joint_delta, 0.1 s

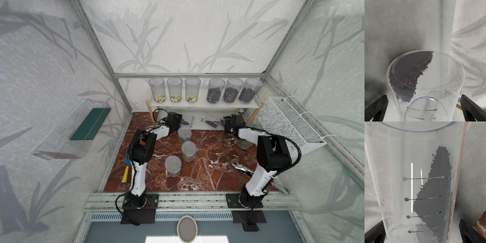R joints 1 110 66 5 3 82, 519 -304 92, 78 -3 -62, -62 -14 -77, 93. L joints -21 123 81 10 5 -92, 547 76 97, 75 -39 -53, 51 -15 84, 93. Camera -53 61 802, 64 0 -77, -1 -100 0

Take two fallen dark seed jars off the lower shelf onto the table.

R490513514512489491501 L494516515503493494501
